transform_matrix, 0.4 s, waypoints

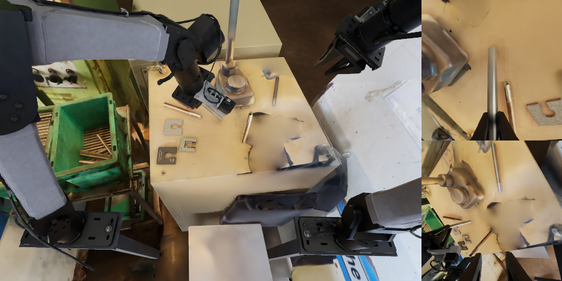R 320 -255 220, 26 36 -90, -38 -82 -44, 29. L 335 32 83, 30 -15 -94, -79 52 -34, 13. Camera -77 -5 535, 53 1 -85, 2 -100 1
right matrix: 0.889 -0.376 0.262 0.320 -0.451 -0.818 0.357 -0.255 0.080 -0.436 -0.896 0.220; gripper: 0.029
left matrix: -0.540 -0.786 0.301 0.335 -0.841 0.518 -0.155 0.032 -0.034 -0.336 -0.941 0.083; gripper: 0.013

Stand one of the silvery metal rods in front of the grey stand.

right matrix: 0.889 -0.375 0.263 0.320 -0.450 -0.818 0.357 -0.255 0.081 -0.436 -0.896 0.220; gripper: 0.030
left matrix: -0.710 -0.559 0.428 0.294 -0.619 0.786 0.001 0.010 -0.337 -0.264 -0.904 0.119; gripper: 0.000
